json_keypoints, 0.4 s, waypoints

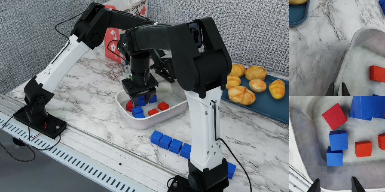R 182 1 101, 3 4 -100, 82 -57 0, 41. L 401 -21 64, -26 -74 -63, -96 11 26, 11. Camera -366 -326 658, 67 38 -64, 49 -87 0
{"right": {"points": [178.7, -3.1, 220.6, 157.5, 18.9, 100.7, 207.4, -16.2, 100.9]}, "left": {"points": [431.5, 67.1, 139.2, 385.8, -19.6, 68.2, 415.8, -22.9, 59.9]}}

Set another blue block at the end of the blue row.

{"right": {"points": [180.1, -3.1, 159.2, 159.3, 20.3, 39.5, 208.5, -14.2, 39.3]}, "left": {"points": [431.6, 66.9, 139.4, 390.4, -20.2, 67.1, 411.5, -22.6, 61.3]}}
